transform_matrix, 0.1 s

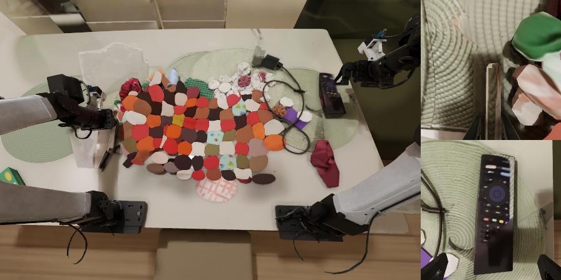R 443 -482 112, 32 -2 -95, -7 -100 0, 94. L 316 394 16, 30 4 -95, 13 -99 0, 23. Camera 54 -8 559, 35 2 -94, 3 -100 -1
right matrix: 0.943 -0.073 0.324 0.443 -0.069 -0.997 -0.024 -0.482 0.325 0.000 -0.946 0.112; gripper: 0.094
left matrix: 0.944 0.134 0.300 0.316 0.128 -0.991 0.039 0.394 0.303 0.002 -0.953 0.016; gripper: 0.023

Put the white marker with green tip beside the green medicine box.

right gripper: 0.095
left matrix: 0.947 0.134 0.291 0.312 0.129 -0.991 0.038 0.393 0.293 0.001 -0.956 0.013; gripper: 0.017
